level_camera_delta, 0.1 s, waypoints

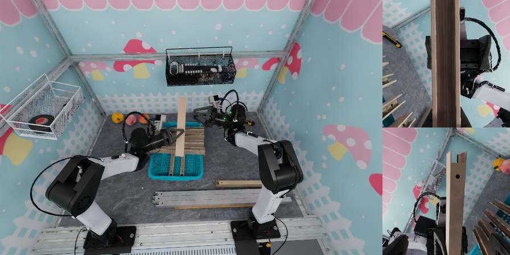R 26 501 514, -97 -8 22, 3 89 45, 85. L -42 545 445, 92 -9 39, 10 -90 -43, 19. Camera 795, 0 76 66, 100 -1 0

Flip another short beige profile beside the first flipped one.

R496477508506504507501 L498474498507497490481
